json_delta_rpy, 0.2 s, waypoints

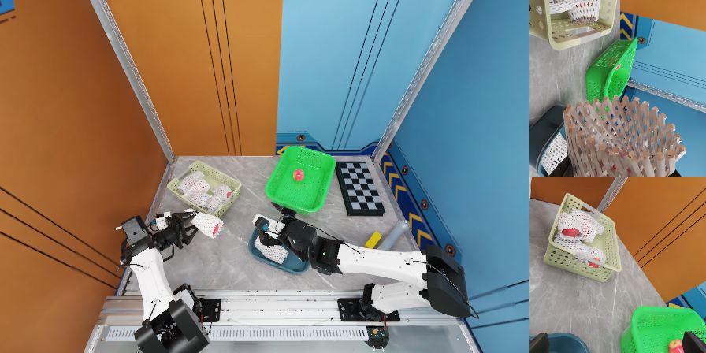R 239 44 230, 76 60 -25, 61 -52 60, 93. L 241 292 202, 72 -63 -30, 36 -2 93, 55. Camera -135 50 879, 65 0 -76, 0 -100 0

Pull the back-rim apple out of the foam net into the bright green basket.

{"right": {"position": {"x": -31.5, "y": 22.3, "z": -6.8}, "rotation": {"roll": -2.8, "pitch": -6.9, "yaw": 5.2}}, "left": {"position": {"x": -32.0, "y": -20.2, "z": 0.9}, "rotation": {"roll": -5.3, "pitch": -3.1, "yaw": -4.0}, "grip": 0.16}}
